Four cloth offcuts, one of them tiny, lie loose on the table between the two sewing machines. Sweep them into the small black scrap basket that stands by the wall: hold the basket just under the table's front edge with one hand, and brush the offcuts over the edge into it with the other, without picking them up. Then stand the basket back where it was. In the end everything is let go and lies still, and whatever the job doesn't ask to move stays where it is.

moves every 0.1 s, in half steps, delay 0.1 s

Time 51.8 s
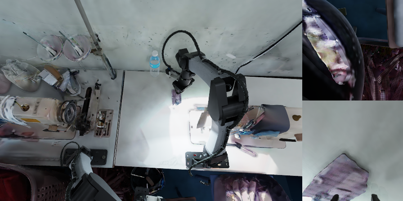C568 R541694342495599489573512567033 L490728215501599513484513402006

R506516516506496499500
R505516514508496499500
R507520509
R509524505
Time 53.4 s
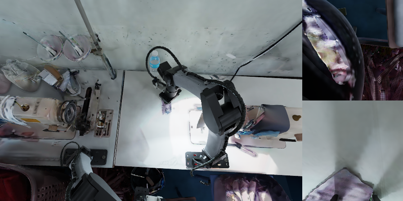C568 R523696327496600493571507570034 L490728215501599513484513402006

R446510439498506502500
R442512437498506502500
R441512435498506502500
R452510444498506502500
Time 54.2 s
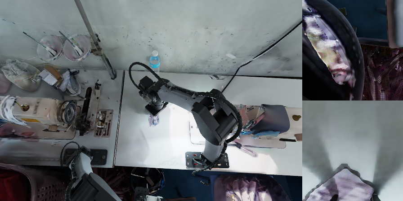C568 R506697311496600493571508570034 L490728215501599513484513402006

R473478467494502505500
R493450489491500509500
R502438502493484509500
R501434512497468508500
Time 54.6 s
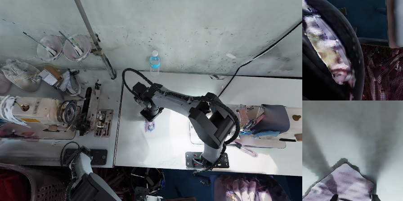C568 R503694306496599488571511570034 L490728215501599513484513402006

R499440506501452508500
R498448502503444506500
R500456500502440504500
R502462502502440502500
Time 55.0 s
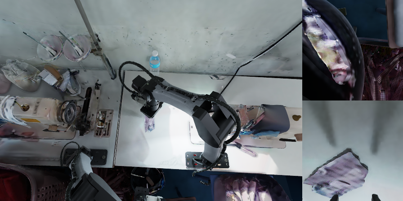C568 R502688308496599487553513584034 L490728215501599513484513402006

R502466504504438502500
R504472504504438498500
R506478503506438495500
R504482504506438495500
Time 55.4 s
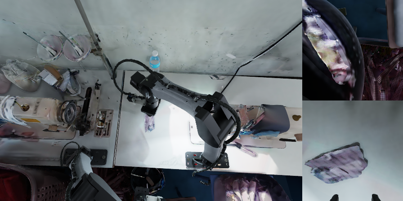C568 R502683309498599487529513595034 L490728215501599513484513402006

R504488502504452496500
R504496500504468496500
R504504500502482496500
R502508500502488498500
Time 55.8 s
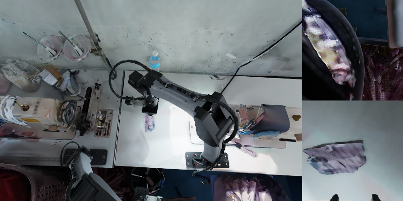C568 R502681309501599488513512599034 L490728215501599513484513402006

R500500500500500500500
R500500500
hold
hold
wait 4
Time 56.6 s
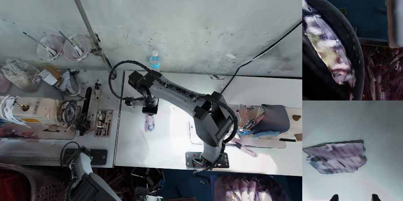C568 R502682309501599488512512599034 L490728215501599513484513402006

R494526505502496500500
R487556511502492500500
R487580509502490498500
R489594507502490498500
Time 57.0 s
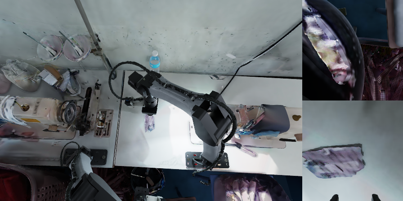C568 R501687310502599487512512599034 L490728215501599513484513402006

R490570505504490500500
R489546507506492501500
R489526509506492503500
R493524507504492502500
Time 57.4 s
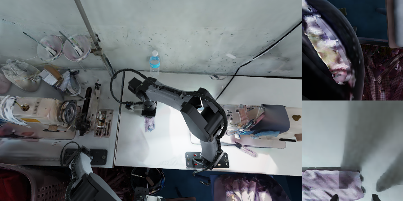C568 R500696310502599488511512599034 L490728215501599513484513402006

R498526502502492500500
R502526500502494498500
R503524486502494498500
R501522472502494498500
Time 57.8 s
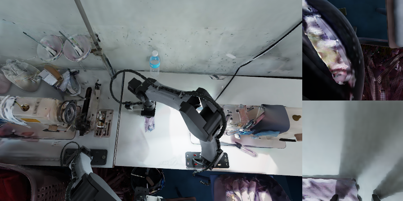C568 R500697311501599489510511599034 L490728215501599513484513402006

R501522448500494498500
R499520426498496498500
R497520404494496497500
R499524392493498495500
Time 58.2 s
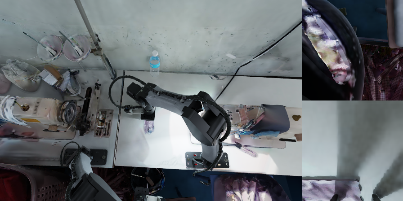C568 R499697305501600492508508599034 L490728215501599513484513402006

R501524411491500495500
R505522409491502495500
R507520407491504495500
R509516409491502495500
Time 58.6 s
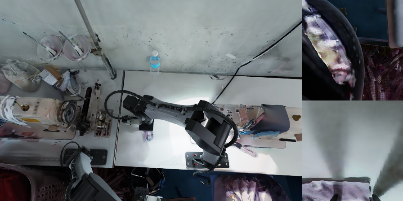C568 R497697292500600493507507600034 L490728215501599513484513402006

R508516401491502495500
R506518401491504495500
R508518415493504495500
R508520413493504495500
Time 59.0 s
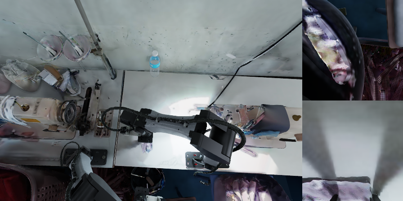C568 R496697279500600492505508600034 L490728215501599513484513402006

R509518409493504495500
R512520422493504495500
R512524416493504495500
R512524414495504492500
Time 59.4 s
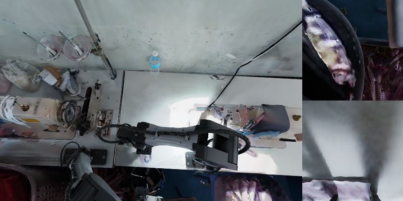C568 R495697268499600492506508599034 L490728215501599513484513402006

R511520410495504492500
R513518412495502492500
R514520422495504492500
R515522426495504492500
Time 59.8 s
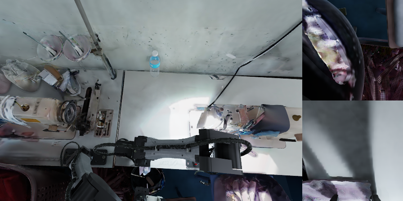C568 R493697256499600492505508600034 L490728215501599513484513402006

R515520426495504492500
R515522426495504492500
R513522426495504492500
R513518426495504492500
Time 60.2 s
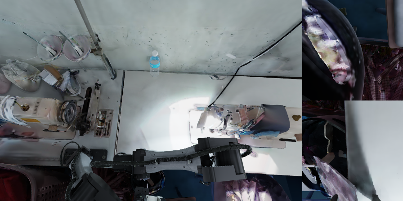C568 R493697246499600493506507600034 L490728215501599513484513402006

R513492446487504493500
R513464469481502494500
R509438507483506496500
R501416534490506503500
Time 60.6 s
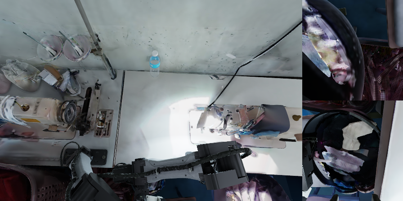C568 R496696240504599488508512599034 L490728215501599513484513402006

R496402565501506510500
R500400580511504513500
R505404590517504510500
R508410598523504508500
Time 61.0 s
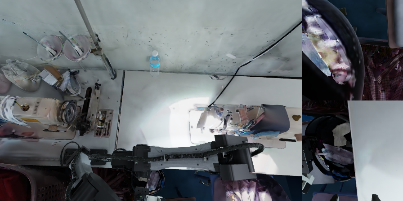C568 R494682251498599489515511598034 L490728215501599513484513402006

R510410602525504508500
R510410604527502507500
R511434573521498506500
R510462541515494505500
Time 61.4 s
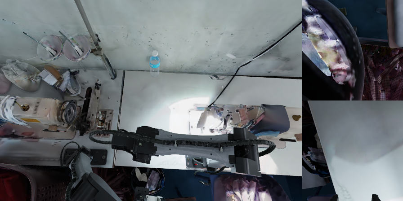C568 R494670266494600498522503598034 L490728215501599513484513402006

R510486517510492501500
R505494508506492501500
R500500500500500500500
hold
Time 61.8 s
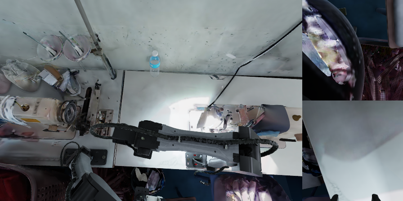C568 R495670268495600500521501598034 L490728215501599513484513402006

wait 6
R518484520504508504500 L497500470
R534466539507516507500 L496500442
R536466535507516507500 L499500444
R544456540507520509500 L494500438
R548454541509520509500 L491498445
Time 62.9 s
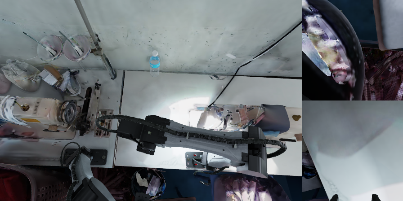C568 R499665272491600502529501596034 L491728207503599512482512402006

R557454549509524507500 L487500445502496504495
R568444560511530509500 L488466455502496502495
R575438565513532511500 L487430465500496500495
R568442560511530509500 L488404483
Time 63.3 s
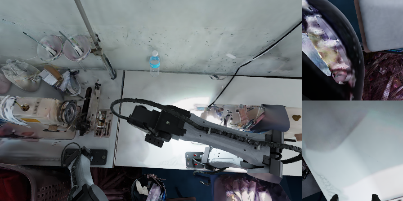C568 R508657281487599507543499590034 L490726199503599513482513402006

R559446552511524509500 L493384493496494498495
R546454542511518507500 L499380492493496495495
R542454540511514509500 L501382492491498495495
R542452540511512509500 L499386494493498495495
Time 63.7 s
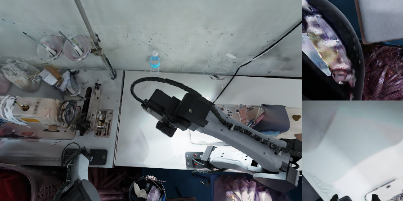C568 R517652289485598512556498582034 L490712199504599511484512402006

R538454538511510509500 L498396496
R538454536511510509500 L496394496496498496495
R540456534511508509500 L498390496494498497495
R535458531511508509500 L496396496493498495495
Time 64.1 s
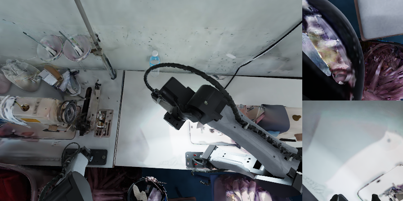C568 R523647295484597517565497576034 L490699198505599510484511402006

R535458531511506509500 L496392496493498495495
R535458531511506509500 L496388496493498495495
R529462527509506509500 L496400496493500495495
R529460527509504511500 L496396496493500495495
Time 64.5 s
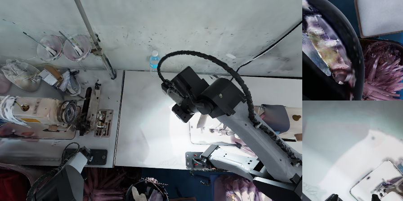C568 R530642301484596522571496570034 L491686198507599508485509402006

R531460527509504511500 L494392499493500495495
R526462524509502511500 L494402499493500495495
R526462522509502511500 L495398509493500493495
R526462522509502511500 L494394519493500493495
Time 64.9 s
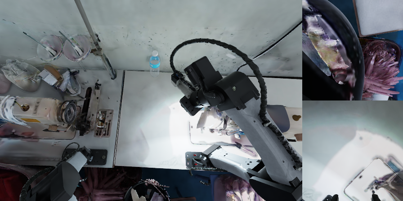C568 R536639305483595525576496565034 L491675198509599507485508401006

R524464522509502509500 L494400521493500495495
R524466522509502509500 L496410543495500494495
R520468522509500509500 L498422564497500494495
R524470524509502509500 L498430583
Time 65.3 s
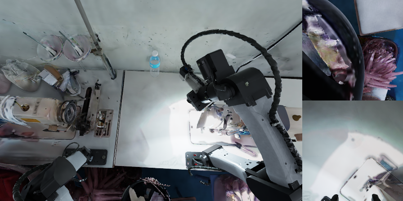C568 R541635309482594528580497560034 L491664202510599506486507401006

R514476519507498507500 L496446563
R514476521507498507500 L495464567500504496495
R516474525507500507500 L495480573502506496495
R525470530509504507500 L496486583504506498495
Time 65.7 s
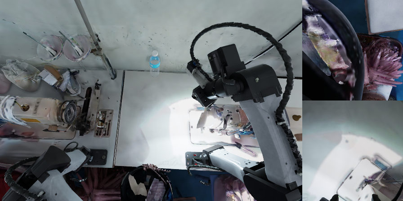C568 R546633312482594530583498556034 L490659214509599507487508401006

R529466533509504507500 L503480588501504494495
R532466535509504509500 L505478588501506492495
R527468531509502509500 L505480574501506492495
R512478519507498507500 L507482576501508492495
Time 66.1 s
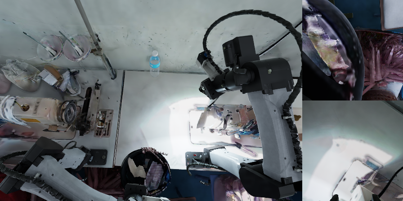C568 R553629318482592534587499549034 L490658229507599509490510401006

R497484508507492505500 L510484577503508492495
R490488503504492504500 L506486564503508492495
R492488505506492503500 L508484565503508490495
R492488505506494503500 L509484571503508490495
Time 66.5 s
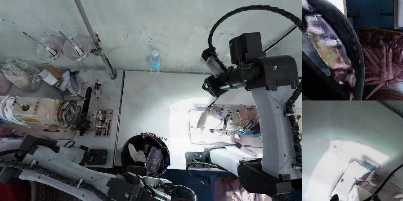C568 R554629318481592534587499549034 L490658240506599511490512401006

R492488505506494503500 L507484556501508490495
R492488505506494503500 L510484563501506490495
R492488505506494503500 L509484567503508488495
R492488505506494503500 L509486549501508488495
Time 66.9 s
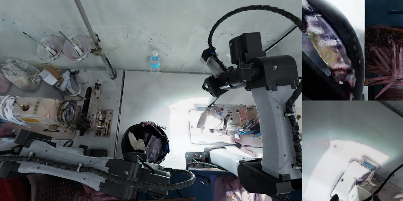C568 R554629318481592534587499550034 L490658251505599512489513401006

R492488505506494503500 L508486558501506488495
R492488505506494503500 L510484561503508488495
R492488505506494503500 L509486573501508488495
R492488505506494503500 L508486584503506488495
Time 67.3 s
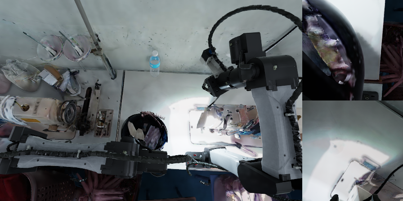C568 R554629318481592534587499550034 L488658263504599513491513401006

R492488505506494503500 L508484582503508488495
R494488505506496503500 L510484577503510488495
R494490505504496504500 L510484577503510486495
R496492504 L510484579503510486495
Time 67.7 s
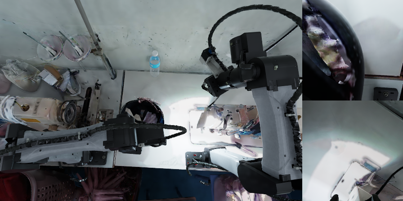C568 R553628318479592534586500552034 L485658277501599514492514401006

R498494504 L512484581502512484495
R498498504 L512484581502512484495
L514484583502512484495
L517484587504512483495
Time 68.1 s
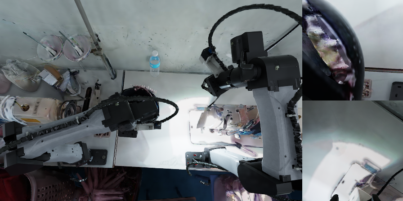C568 R552627318479591535585500552034 L480658290499599513492513401006

L528484562504512483495
L531482565504510483495
L527480574504510481495
L529480566504508481495
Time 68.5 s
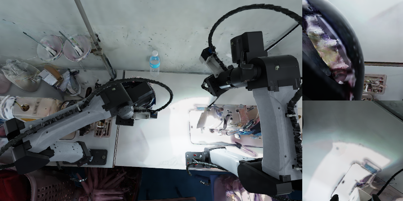C568 R552627318478591535585500552034 L478658300498599512490511401006

L520482576506506483495
L518482579508508483495
L523480574508508483495
L518480583508506483495
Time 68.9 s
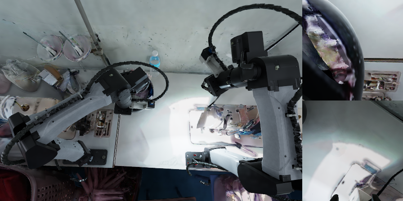C568 R552627318478591535585500552034 L474658310496599511491510401006

L519480591508508483495
L517480591508508483495
L513486595509506485495
L517490591509508485495
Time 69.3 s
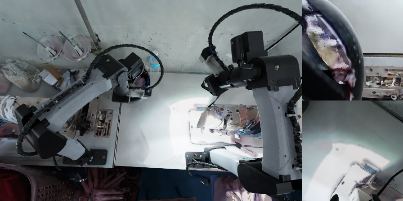C568 R552627319478591535585500552034 L471658322496599510492510401006

L521492588509508485495
L523490570509508485495
L528494560508506483495
L533496551510506483495
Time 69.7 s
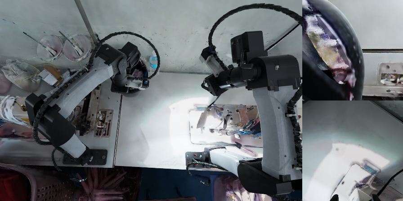C568 R552627319478591535585500552034 L469660331494599509490509401006

L535498551510504481495
L535498549510504481495
L537494549510504481495
L537492547512504481495
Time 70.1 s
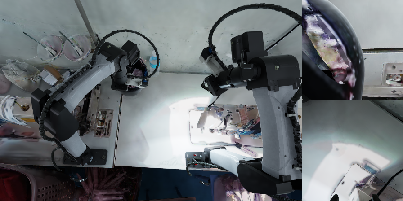C568 R552627319478591535585500552034 L468663334493599507490507401006

L539490544512502481495
L536492543512502481495
L537492545510502481495
L536490539510502481495
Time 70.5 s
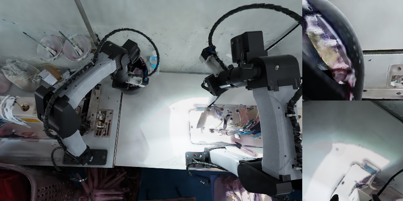C568 R552627319478591535585500552034 L469665337492599507489506401006

L536486537512502481495
L535482529512502481495
L535480529512502479495
L535480527512502479495
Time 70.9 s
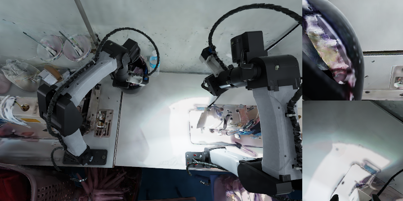C568 R552627319478591535585500552034 L469666338493599507489507401006

L535480527512500481495
L535480527512500481495
L535480525512500481495
L535480525512502481495
L535480527512502481495
L535480525512500481495
L535480525510500481495
L535480525510500481495
L535480525512502481495
L535482527512502481495
L535482527512500481495
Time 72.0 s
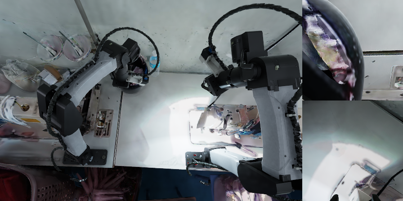C568 R552627319478591535585500552034 L469665338493599508489507401006

L535482525510500481495
L535482525510500481495
L535482525510502481495
L535482527512502481495
L535482527512500481495
L535482527512500481495
L535482525510500481495
L535482525510500481495
L535482525510502481495
L535482527512502481495
L535490533514502477495
L536498539516500474495
L536500539516500474495
L535504533514502477495
L535502527512502477495
L537502525512502477495
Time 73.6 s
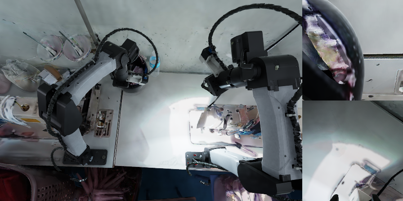C568 R552627319478591535585500552034 L469668340495599509489509401006

L534504523512502479495
L532506519510502481495
L532510521510502481495
L534508521508502481495
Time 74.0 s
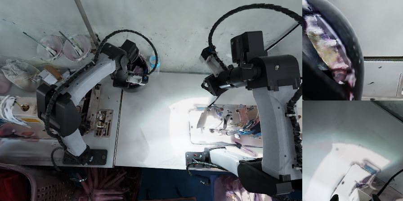C568 R552627319478591535585500552034 L469669340496599511490510401006

L534508521508502481495
L534508521506502481495
L534508521506502481495
L534508521506502481495
L534508519506502481495
L534508519506502481495
L534508519506502481495
L534508519506502481540
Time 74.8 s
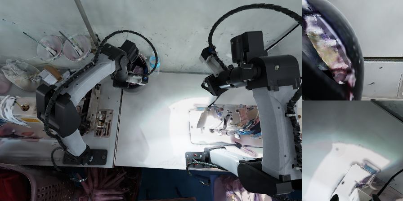C568 R552627319478591535585500552034 L469669341496599511490511401006

L534508519506502481540
L530504517504502483530
L519500506501502488500
L510500499499502494500
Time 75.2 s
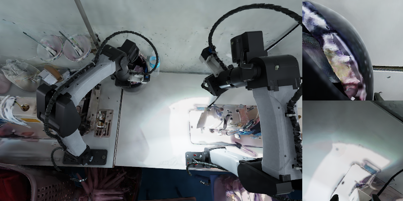C568 R552627319478591535585500552034 L473670344504599516490516402046

L506502495
L501500494
L501500492
L501500492
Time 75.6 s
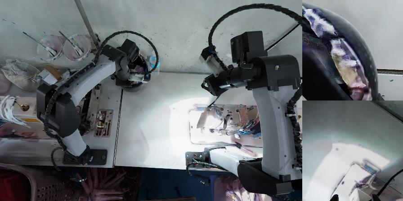C568 R552627319478591535585500552034 L473670344504598517490517402046

L501500492
L499474488
L498450484
L496418476
L493394473500502496500
L486394459507502493500
L479400446513502489500
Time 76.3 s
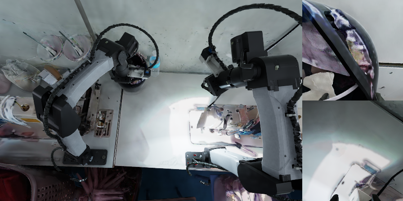C568 R552627319478591535585500552034 L473658344506598519491520402046

L476410440517502486500
L478424444521502486500
L483436451521502484500
L486442457523500484500
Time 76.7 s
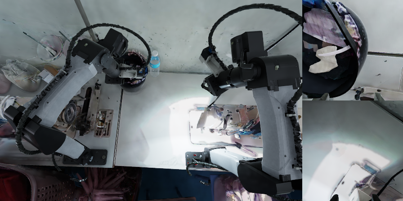C568 R552627319478591535585500552034 L469645336513594530492531405046

L496458476517500486500
L503472488511500491500
L508488497506500495500
L510498497
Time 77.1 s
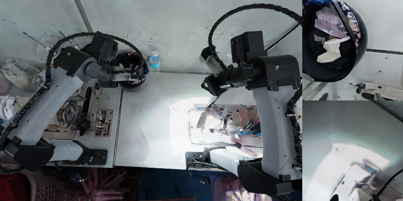C568 R552627319478591535585500552034 L467640333517591538494539408046

L508498497
L506496497
L506496497
L506496495
L504496496
L506496495
L506496495
L504496496
L504496496
L504496496
L504496496
L504496496
L504496498
